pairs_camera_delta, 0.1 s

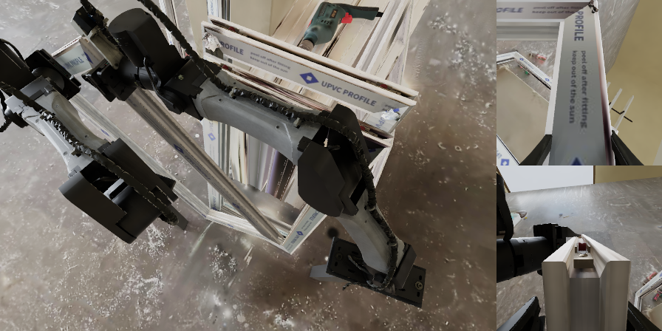R -286 -196 548, -85 -27 46, 46 -79 40, 74. L -433 -224 643, -27 -58 77, -50 -60 -63, 50. Camera 1285, 0 -37 -93

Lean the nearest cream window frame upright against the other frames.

R: position x=-7 y=-8 z=-16 rotation rx=+0.5 ry=-1.0 rz=+0.9 grip=-7 | L: position x=+6 y=-4 z=-3 rotation rx=+0.6 ry=+0.1 rz=+1.6 grip=-42
